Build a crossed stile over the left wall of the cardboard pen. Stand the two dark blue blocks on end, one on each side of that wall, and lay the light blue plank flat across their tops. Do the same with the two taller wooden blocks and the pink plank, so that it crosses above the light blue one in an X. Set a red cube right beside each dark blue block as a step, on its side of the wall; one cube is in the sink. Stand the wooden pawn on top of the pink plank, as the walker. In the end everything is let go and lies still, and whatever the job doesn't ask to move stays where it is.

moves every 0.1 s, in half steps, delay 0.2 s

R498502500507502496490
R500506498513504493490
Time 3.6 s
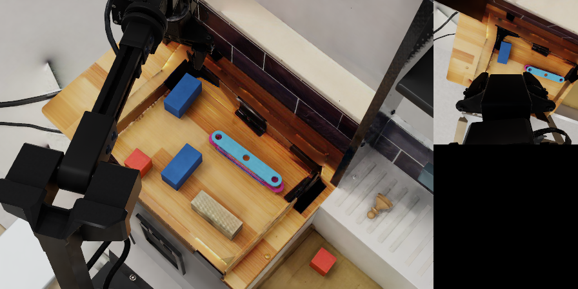C568 R489677357499600505407498537056

R499516496525506485494
R497524496536508478500
R491538494542510475500
R489548494545510472500
R486556491538506476500
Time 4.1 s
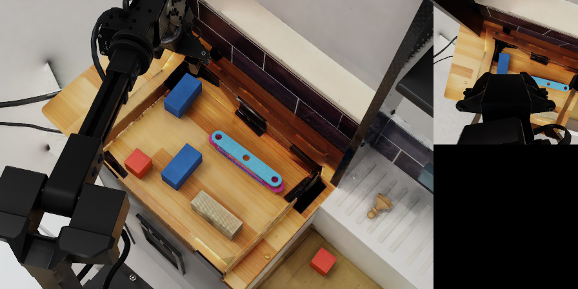C568 R489681358512596526411499545047

R486558491532504479500
R488548492525502483500
R486542491520500486500
R490536492518502486500
R492542491514500487500
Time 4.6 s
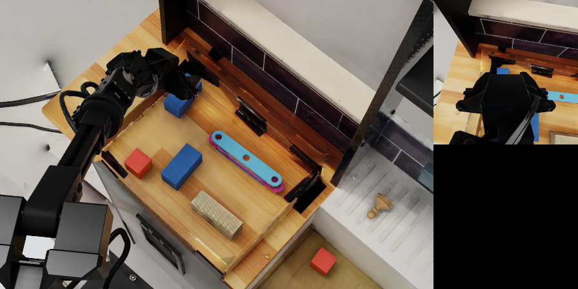C568 R489691358536576554417500555047

R494544493514500487500
R494546491513502485500
R494546489508500488500
R494548489502498491500
R498536490
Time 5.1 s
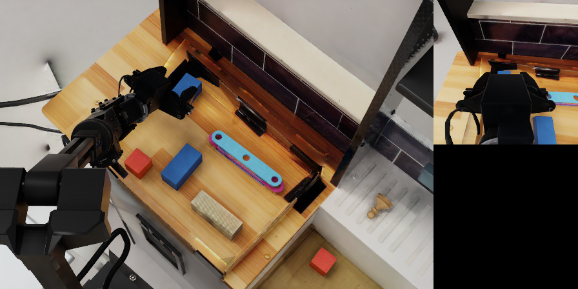C568 R488698358545560566419497558047

R496524493495498497500
R499512494
R499508496
R501506496
R501506494
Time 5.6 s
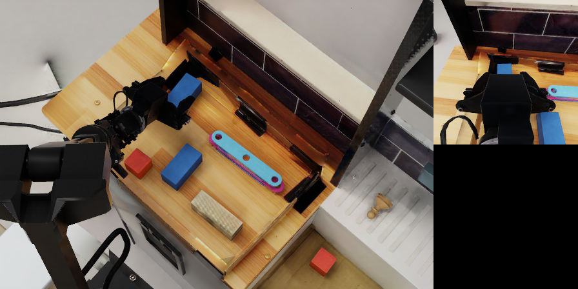C568 R487703357547557567419498559047

R501506496
R501506496
R501504496
R499502496
hold
hold
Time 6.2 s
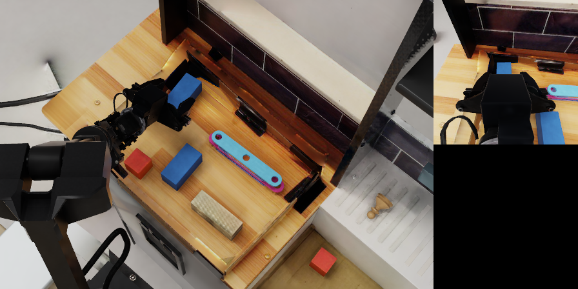C568 R487704357547558567419499558047

hold
R502508502
R506516501
R507526503500502502500
R507530505
R505526503
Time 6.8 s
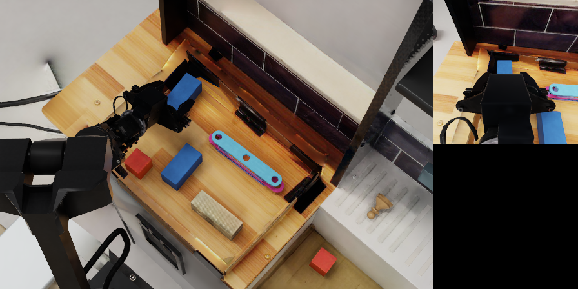C568 R487706357546558567418499557047

R505514503
R503502504502502502472
R503498504504502499472
R503498504502502500484
R500500502502502502490
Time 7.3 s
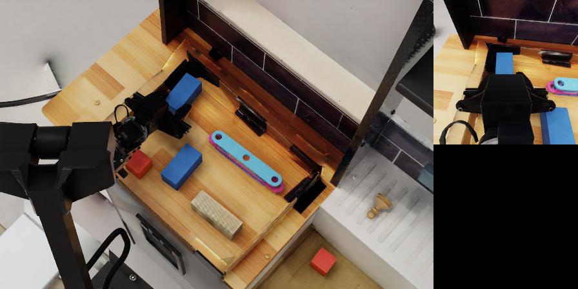C568 R487711357546558567418499557031

R502500502502500502490
R503498504500500500490
hold
hold
hold
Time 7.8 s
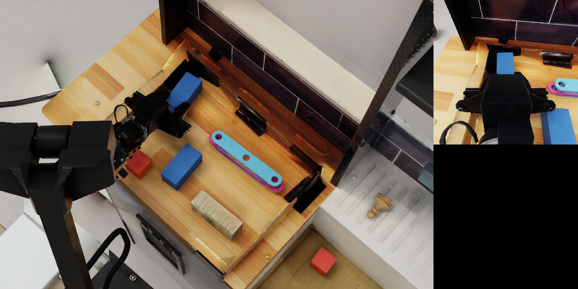C568 R486711357546557568418499557029

hold
R500492498
R499488494498498500490
R491474494
R483456495498498502490
R478444500496494503490
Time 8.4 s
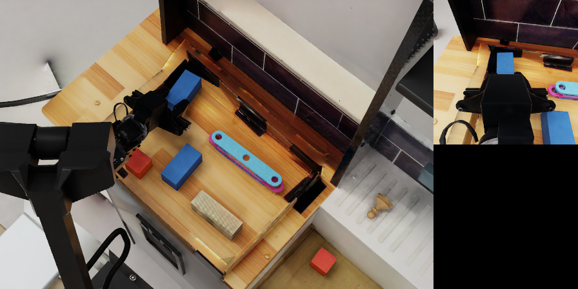C568 R486709358546557568417500556029

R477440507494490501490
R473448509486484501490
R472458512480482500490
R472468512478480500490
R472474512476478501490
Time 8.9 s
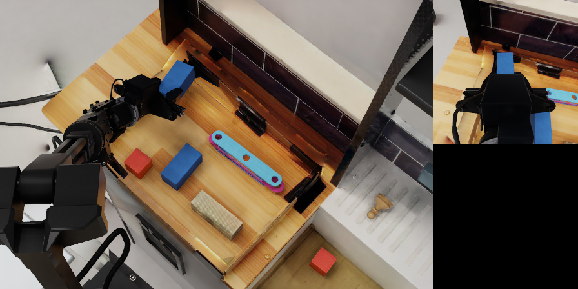C568 R484699357543566562414510549028

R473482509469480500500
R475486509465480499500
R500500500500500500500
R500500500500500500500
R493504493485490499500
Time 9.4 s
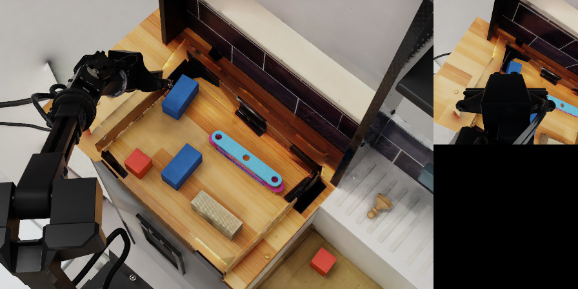C568 R479694359535579550407521532018

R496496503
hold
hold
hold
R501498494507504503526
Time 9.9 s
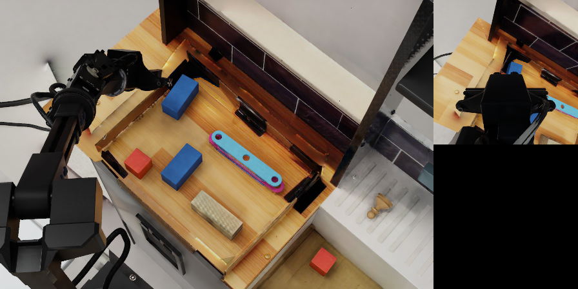C568 R478695359533580549406522527018

R504496491511508504526
R511502483517512505515
R513504483524514505500
R513518475522516508500
R514526471522516508500
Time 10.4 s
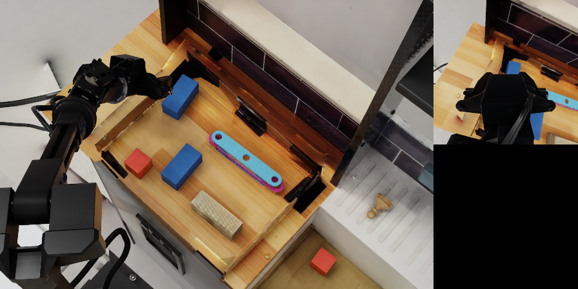C568 R479695357535577554409515538044

R517530472519514504500
R515532474515514503500
R512532479509510502500
R509534484504506501500
R506524491
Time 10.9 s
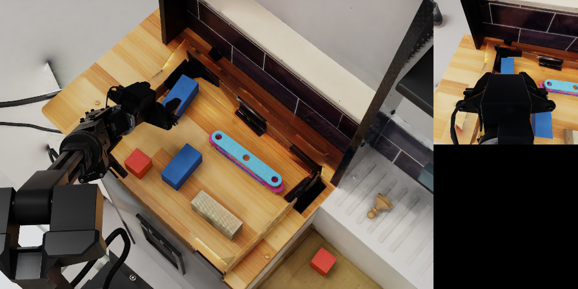C568 R482699353539566564415500552044

R503518493
R503510495
R503508495
R501506496
R501504496
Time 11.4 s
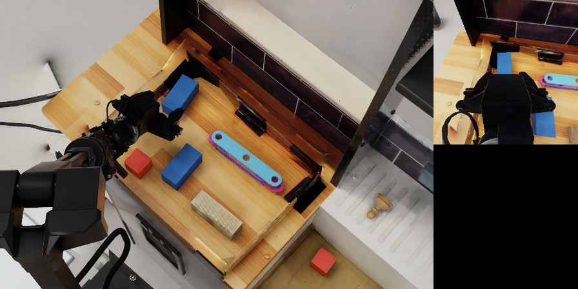C568 R483703352540565565416498554044

R503504495
R503504495
R501504496
hold
hold
hold
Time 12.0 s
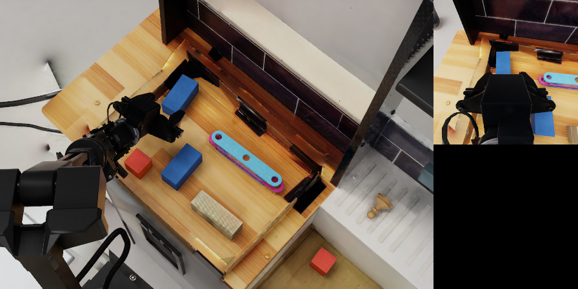C568 R483704351540565564416499554044

hold
R501502506
R503502514502500500500
R510512518502498500500
R513520522
R517526521
R517526523
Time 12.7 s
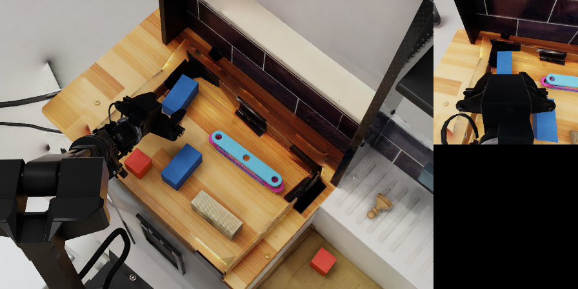C568 R484706353539565565415499553044

R514522520
R511518514
R506510509
R504504507
R501502506502500500474
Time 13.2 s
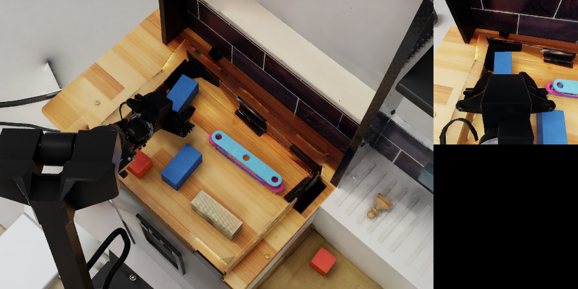C568 R487712356539566564415499553044

R503498505502500500474
R503498504502500500486
R500498502502500500490
R501498504500500500490
R501498504500500500490
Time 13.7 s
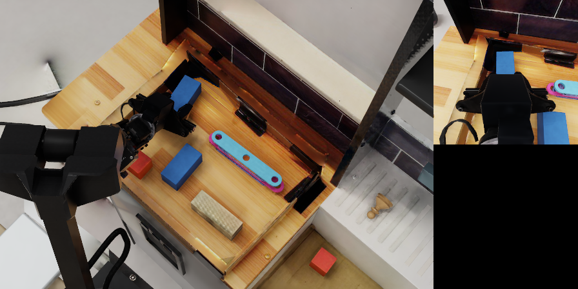C568 R487712357539565565415499553029

hold
hold
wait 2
R498492498
R497486495498498502490
R491468496
